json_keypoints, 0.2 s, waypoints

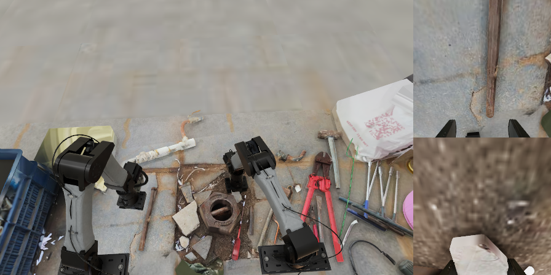R 353 -194 -3, -14 -2 -99, 6 -100 1, 47. L 252 245 158, -1 0 -100, -14 -99 0, 49. Camera -112 -46 1201, 55 -2 -83, -5 -100 -1
{"right": {"points": [369.6, -191.7, 116.1, 350.8, -160.9, -3.1, 354.9, -227.4, -2.2]}, "left": {"points": [253.5, 244.4, 277.8, 247.3, 210.6, 157.7, 257.3, 279.0, 157.8]}}

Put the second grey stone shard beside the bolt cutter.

{"right": {"points": [373.7, -190.8, 129.7, 356.5, -162.5, 10.5, 360.1, -221.9, 10.8]}, "left": {"points": [253.6, 244.4, 278.1, 247.1, 210.0, 158.0, 257.3, 279.7, 158.1]}}
